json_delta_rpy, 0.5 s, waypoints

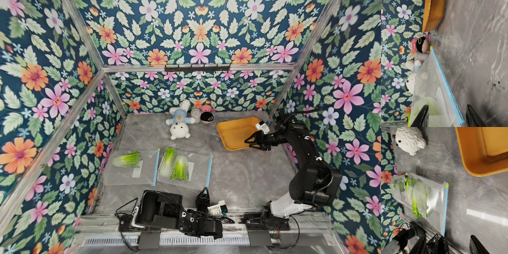R 320 -245 215, 24 70 -68, -8 -68 -73, 44. L 128 -19 51, 94 -25 -22, -27 -16 -95, 40. Camera -124 52 890, 64 1 -77, 0 -100 -1

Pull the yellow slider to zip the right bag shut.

{"right": {"rotation": {"roll": 0.1, "pitch": 0.0, "yaw": 0.0}}, "left": {"position": {"x": -4.4, "y": -12.1, "z": 17.4}, "rotation": {"roll": -1.6, "pitch": -2.2, "yaw": 1.5}}}
